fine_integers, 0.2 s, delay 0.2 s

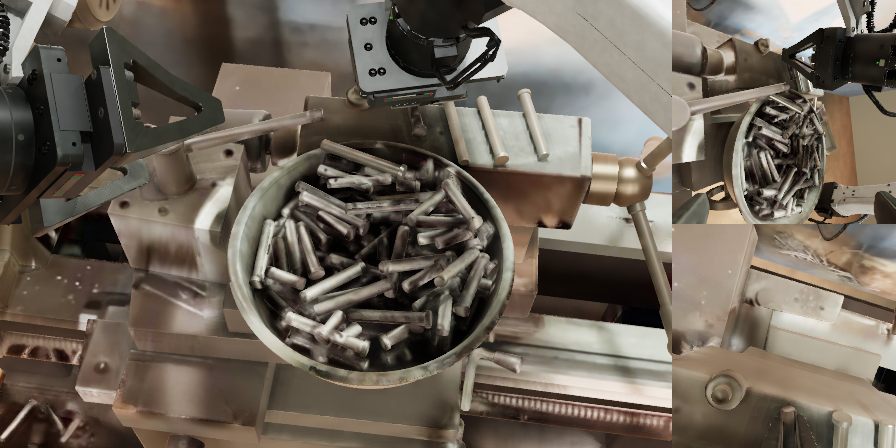R 379 -89 215, 34 5 -94, 15 -99 0, 7. L 250 72 309, 40 -75 -52, -16 -62 77, 93. Camera -65 -38 683, 56 1 -83, 0 -100 -2
37862,-8908,21461,-30596,-2295,-5372,718,24971,7198,30924,21678,439,5526,9259

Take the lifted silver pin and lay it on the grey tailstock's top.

37261,-9421,21770,-30769,-1966,-5219,0,24971,7198,30924,21678,439,5526,9396
